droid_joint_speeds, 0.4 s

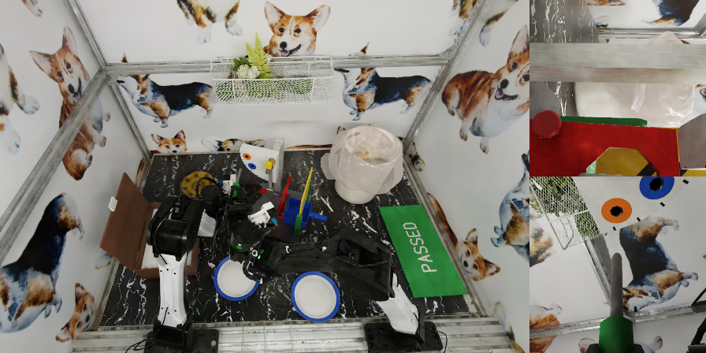R joints 68 124 84 52 62 95, 340 148 260, 99 11 8, 5 27 -96, 18. L joints -11 124 51 69 49 -86, 443 86 116, 48 -87 -6, 2 -5 100, 43. Camera -128 69 894, 63 -1 -77, -3 -100 -1

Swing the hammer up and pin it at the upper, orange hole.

[0.00, 0.00, 0.00, 0.00, 0.00, 0.00, 1.00, 0.00, 0.00, 0.00, 0.00, 0.00, 0.00, 0.52]
